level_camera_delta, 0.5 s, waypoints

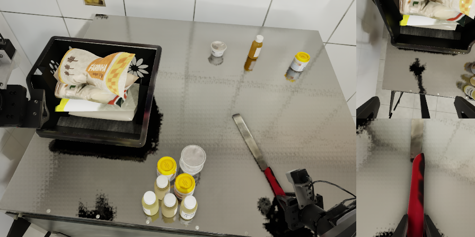R 333 689 226, -25 70 67, 94 0 34, 19. L -285 394 280, -2 90 44, 100 1 2, 92. Camera 702, 4 81 58, 100 -5 0

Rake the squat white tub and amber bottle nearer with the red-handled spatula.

R529437544507498490481
